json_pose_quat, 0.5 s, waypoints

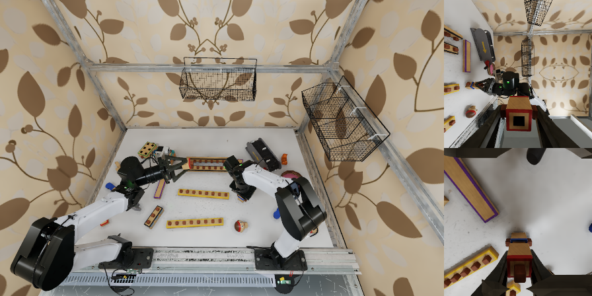R 264 -171 61, 13 -11 -98, -61 -79 1, 31. L 283 72 273, 37 -93 -1, -2 -1 100, 53. Camera -112 -76 867, 63 1 -78, 1 -100 0
{"right": {"position": [0.264, -0.171, 0.061], "rotation": [0.031, 0.943, -0.320, 0.081], "gripper": 0.031}, "left": {"position": [0.283, 0.072, 0.273], "rotation": [0.691, 0.698, 0.124, 0.140], "gripper": 0.053}}

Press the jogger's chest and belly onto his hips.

{"right": {"position": [0.260, -0.172, 0.053], "rotation": [0.038, 0.944, -0.319, 0.074], "gripper": 0.006}, "left": {"gripper": 0.029}}
